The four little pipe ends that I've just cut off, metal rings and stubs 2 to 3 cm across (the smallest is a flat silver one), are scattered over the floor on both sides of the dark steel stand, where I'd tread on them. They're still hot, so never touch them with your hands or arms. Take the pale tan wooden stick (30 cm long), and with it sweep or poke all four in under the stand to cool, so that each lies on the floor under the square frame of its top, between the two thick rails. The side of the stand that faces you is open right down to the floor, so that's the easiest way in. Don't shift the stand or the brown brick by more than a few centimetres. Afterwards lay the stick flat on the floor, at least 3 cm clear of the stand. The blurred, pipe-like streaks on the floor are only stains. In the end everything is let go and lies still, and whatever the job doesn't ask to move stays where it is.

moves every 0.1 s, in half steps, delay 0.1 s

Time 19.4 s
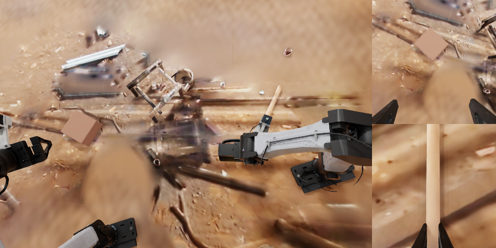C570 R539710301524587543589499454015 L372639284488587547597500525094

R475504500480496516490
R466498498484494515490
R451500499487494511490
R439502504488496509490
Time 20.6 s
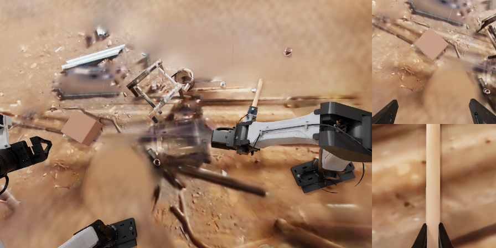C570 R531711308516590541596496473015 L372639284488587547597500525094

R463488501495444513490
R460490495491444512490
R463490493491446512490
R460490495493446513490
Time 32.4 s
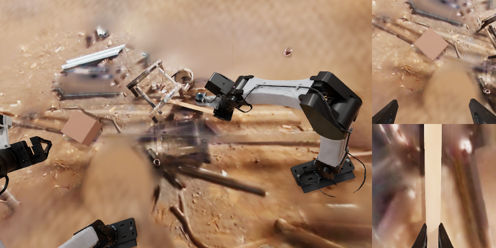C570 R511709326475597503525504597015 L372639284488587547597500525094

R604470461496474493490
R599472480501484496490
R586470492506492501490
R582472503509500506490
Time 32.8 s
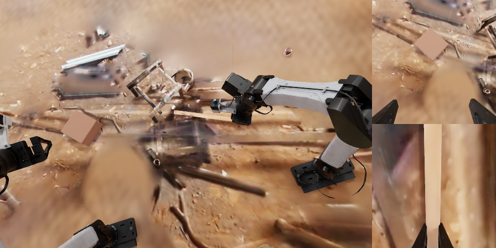C570 R526706321478598497520508598015 L372639284488587547597500525094

R584474510510508509490
R598476513508516508490
R608476513508520508490
R619476518508526510490
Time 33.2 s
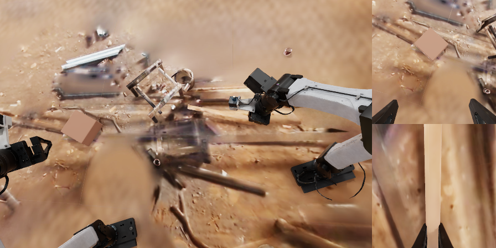C570 R542702321474597500529507595015 L372639284488587547597500525094

R625478519510530509490
R625480526510534509490
R620484530511534507490
R616486538511536507490
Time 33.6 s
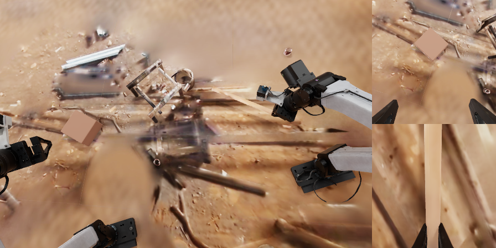C570 R563699325470595510551507586015 L372639284488587547597500525094

R612488541511538505490
R615482570519540505490
R616476599528542503490
R624480611531542499490
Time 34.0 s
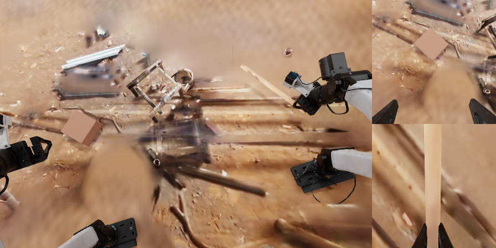C570 R582698332471593521573507568015 L372639284488587547597500525094

R629480617530542497490
R642494605521544489490
R653508594510546482490
R640518578501538478490
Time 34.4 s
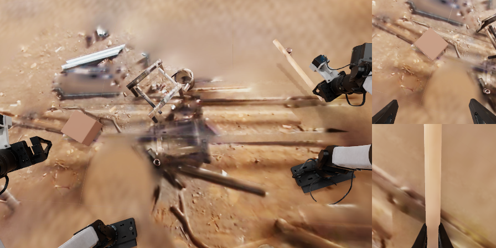C570 R602699346479592533588503548015 L372639284488587547597500525094

R628526565496530474490
R597522550495518476490
R573518538497510479490
R544524521498506483490
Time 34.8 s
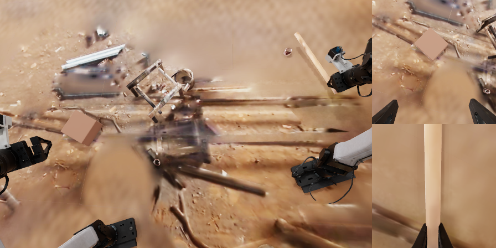C570 R615705353488595528593500537015 L372639284488587547597500525094

R527532508497504487490
R510526500497502493490
R496520493494500501490
R497514493
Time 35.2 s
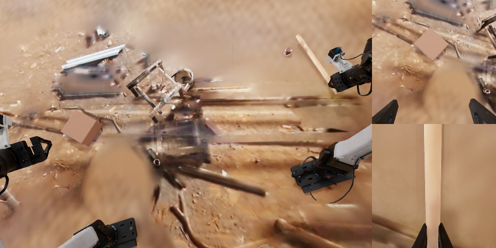C570 R616707352489596527593500537015 L372639284488587547597500525094

R501510496
R502508500
R504506501
R504506501
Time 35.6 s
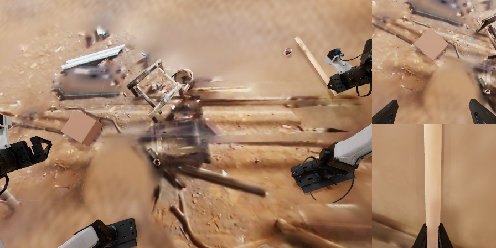C570 R615708352488596525593502537015 L372639284488587547597500525094

R504506501
R503506503
R503506503
R505506503
R506504501
R506504501
R506504501
R506504501
R505504503
R506504501
R506504501
R505502503
R505502503
R505502503
R505502503
R505502503
R505502503
R506502501
R504502501
hold
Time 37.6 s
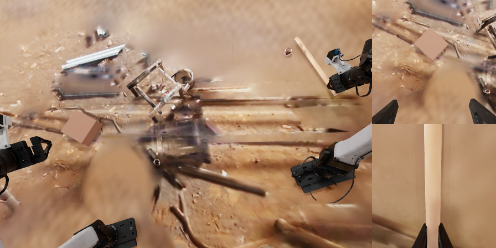C570 R616708352489596526593501537015 L372639284488587547597500525094

hold
hold
R502504492485504494490
R504508484470506489490
R501506486472506489490
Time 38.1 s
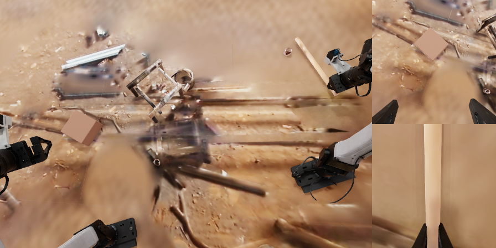C570 R615710352491597521593501536015 L372639284488587547597500525094

R503496488480506491490
R499496477485506494490
R496498472487506495490
R485498470491508494490
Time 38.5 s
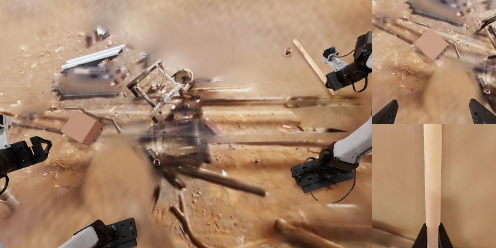C570 R614709353493598517594500534015 L372639284488587547597500525094

R473496467496508493490
R460494468499506494490
R456490477503504495490
R454488485505502495490
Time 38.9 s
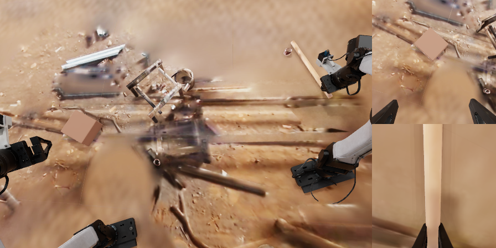C570 R608710350496599516594499533015 L372639284488587547597500525094

R451486489505502495490
R439486481505500495490
R428486475
R418486466504500499490
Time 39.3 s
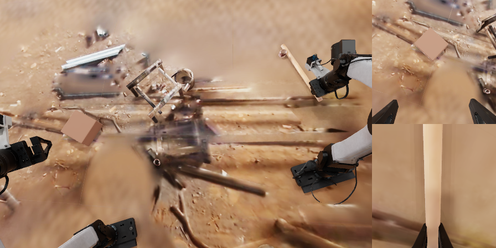C570 R595710346497599516593497537015 L372639284488587547597500525094

R416486464506500499490
R414486463506500501490
R414486463506500501490
R415486461504502501490
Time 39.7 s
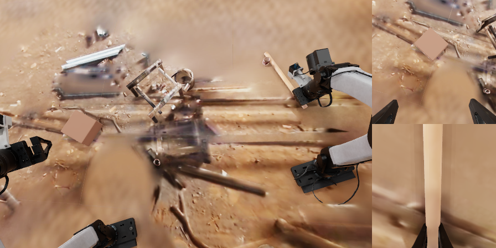C570 R581710339496599516591497542015 L372639284488587547597500525094

R416488457504502501490
R416490454502502499490
R422490449500502498490
R421490451500502498490
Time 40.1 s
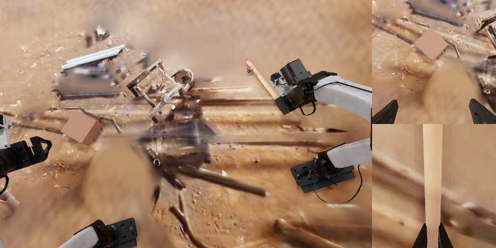C570 R565710332494599515588498547015 L372639284488587547597500525094

R423488453500502498490
R420488454499502496490
R420486456499502496490
R423488453497500493490
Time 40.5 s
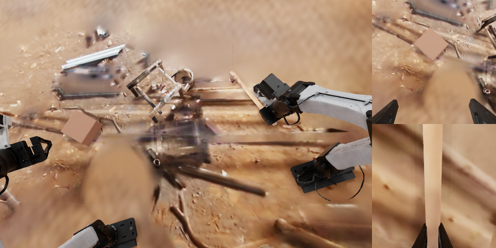C570 R548710321494599513585498553015 L372639284488587547597500525094

R430490447498500491490
R431492445500500492490
R431492445499498494490
R428492446501498494490
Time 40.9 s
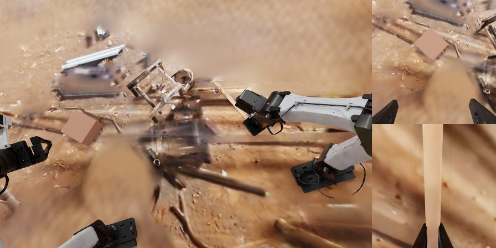C570 R536710313495599512582497558015 L372639284488587547597500525094

R428492446501498496490
R425492443503498497490
R424490441503496497490
R422490438503496495490
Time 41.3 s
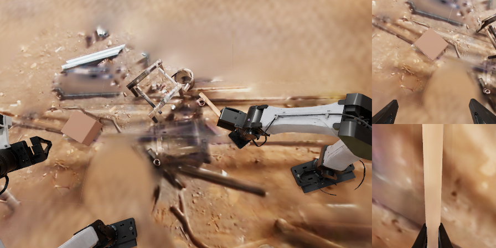C570 R523710301496599511578497563015 L372639284488587547597500525094

R422490440503494495490
R432490447503496497490
R445490456505496497490
R462490470505496497490
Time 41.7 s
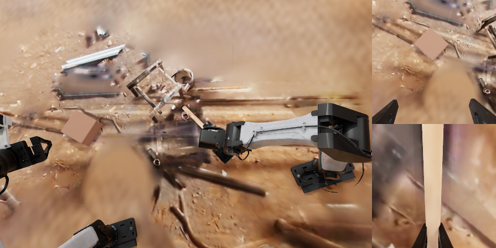C570 R509710290495599510574497567015 L372639284488587547597500525094

R471490483505496497490
R492486517509494506490
R505478546511492515490
R518474547513486515490
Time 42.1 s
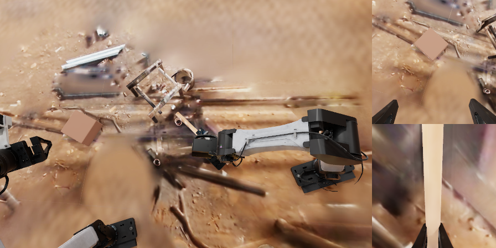C570 R506711288493599511572497570015 L372639284488587547597500525094

R521464542511484513490
R524450538511472513490
R529444542511462515490
R538452546505458514490
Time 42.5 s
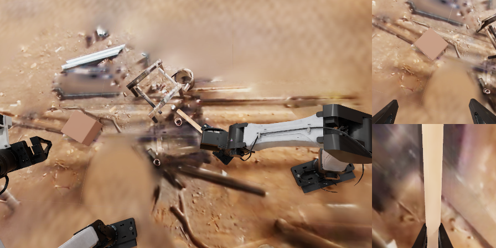C570 R512707293489599512565498576015 L372639284488587547597500525094

R535462541498458516490
R522486530496468509490
R514506520495478503490
R504520509496486499490
